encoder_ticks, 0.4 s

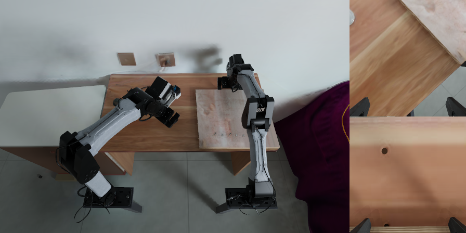R joints 3 151 138 -57 1 3, 587 -280 23, 35 1 -94, 0 -100 -1, 94. L joints -39 97 89 -57 2 3, 314 50 186, 31 -29 -90, -67 -74 1, 94. Camera -106 3 905, 49 2 -87, 1 -100 -2
2081,3767,3623,1400,2054,2080,94,1606,3150,3056,1404,2072,2081,94

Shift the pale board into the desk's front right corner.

2082,3735,3504,1356,2053,2080,95,1606,3150,3056,1404,2072,2081,94
